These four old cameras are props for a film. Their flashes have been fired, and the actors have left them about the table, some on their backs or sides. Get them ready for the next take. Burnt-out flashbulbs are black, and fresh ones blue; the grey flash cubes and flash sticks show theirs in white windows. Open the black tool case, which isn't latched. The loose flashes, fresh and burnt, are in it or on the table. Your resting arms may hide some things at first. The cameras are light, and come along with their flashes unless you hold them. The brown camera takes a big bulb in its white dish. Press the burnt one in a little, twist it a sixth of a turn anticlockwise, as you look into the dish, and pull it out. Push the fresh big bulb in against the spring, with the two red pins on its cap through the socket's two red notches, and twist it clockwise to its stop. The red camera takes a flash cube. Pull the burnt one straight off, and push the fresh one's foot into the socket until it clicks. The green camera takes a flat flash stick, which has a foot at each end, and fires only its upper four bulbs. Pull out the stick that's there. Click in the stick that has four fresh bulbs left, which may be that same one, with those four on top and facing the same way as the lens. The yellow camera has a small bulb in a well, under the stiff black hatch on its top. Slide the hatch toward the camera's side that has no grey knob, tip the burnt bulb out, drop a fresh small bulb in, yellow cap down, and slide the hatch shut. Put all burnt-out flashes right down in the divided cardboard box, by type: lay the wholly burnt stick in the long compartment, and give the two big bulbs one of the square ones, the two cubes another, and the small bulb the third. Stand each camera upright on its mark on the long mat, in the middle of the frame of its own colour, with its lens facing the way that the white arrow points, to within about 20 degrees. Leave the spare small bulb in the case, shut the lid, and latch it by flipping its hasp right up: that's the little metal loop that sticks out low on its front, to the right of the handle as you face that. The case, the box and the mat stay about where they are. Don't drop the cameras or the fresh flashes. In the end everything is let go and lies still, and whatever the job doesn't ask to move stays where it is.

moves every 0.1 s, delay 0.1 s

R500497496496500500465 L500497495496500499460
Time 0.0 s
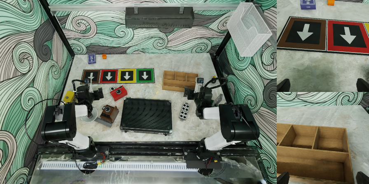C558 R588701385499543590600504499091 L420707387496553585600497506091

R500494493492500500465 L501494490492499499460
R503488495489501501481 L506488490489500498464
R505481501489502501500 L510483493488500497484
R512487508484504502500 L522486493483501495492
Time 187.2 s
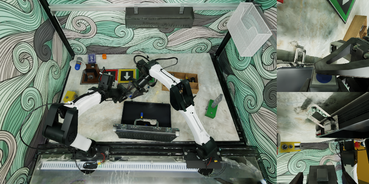C558 R483699364428553456548492412051 L480699369565569532559428537033

R515487510500500500500
R516493510501499499500
R528490516506500498500 L497504495498500502490
R539481522512501497500 L495508490495500504490
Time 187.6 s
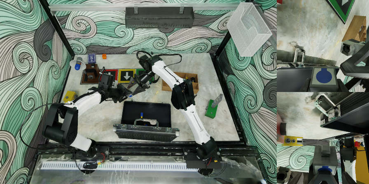C558 R487693368426553458548497412051 L480699369565569532558428537033

R542471521515503497500 L489508489492501509490
R540459517518503498500 L483507489489502513490
R526460506515501499500 L475499493489504519490
R512471501511500500500 L468497495489506524490
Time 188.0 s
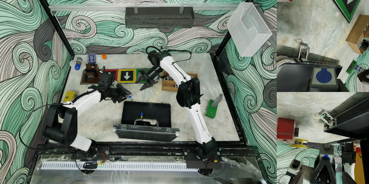C558 R499688375426559467544505410051 L478698368561574528562433540033

R504488499506499499500 L459500496487508530490
L453504493485511534490
L448505495483514536490
L445504497482517537490
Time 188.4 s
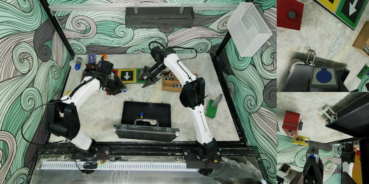C558 R501684375427561471544510411051 L470690374545586524578450537033

L443505503481518535490
R500498500 L442506506480519534490
R499497500 L445511512482517530490
R499497500 L449514516485516526490
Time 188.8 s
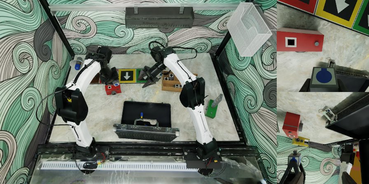C558 R501684375427562471544511411051 L457686385520597513593477528033

R499497499 L461520507487513520490
R499497500 L470523499488510515490
R499497500 L480526486488507511490
R499497500 L486527482488505508490
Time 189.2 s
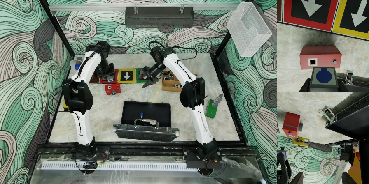C558 R501684375427562471544511411051 L448689393506599508598493520033

R499497500 L488523483490503506490
R500497500 L490519485491502505490
R500497500 L491513489493502505490
R500497500 L491511491494502504490
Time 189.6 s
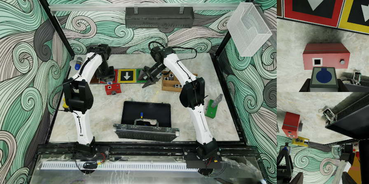C558 R501684375427562471544511411051 L447692391503600504598496517033

R500497500 L491511490493501504490
R500497500 L492511490493501504490
R500498500 L493511490493501504490
L495510491494501503490
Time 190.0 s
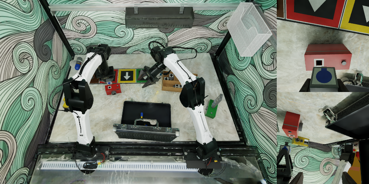C558 R501684375427562471544511411051 L446693391502600504599498517033

L496508492495500502490
L498503495
hold
hold
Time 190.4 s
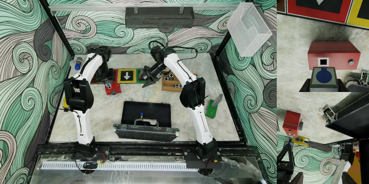C558 R501683375427562472544512411051 L444695389499600499599501516033

hold
L501499502
L501499502
L501499502
L501498502
L501498502
L501498502
L501499502
hold
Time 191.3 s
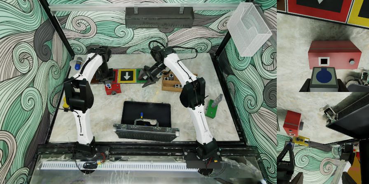C558 R501683375427562472544512411051 L444695388499600498599501516033

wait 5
L501507500
L501514500500499501490
L501514500
L500511498
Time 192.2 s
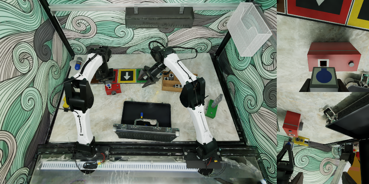C558 R501683375427562472544512411051 L445696389499600499599501517033

L500507499
L499505498
L500505497
L499504497
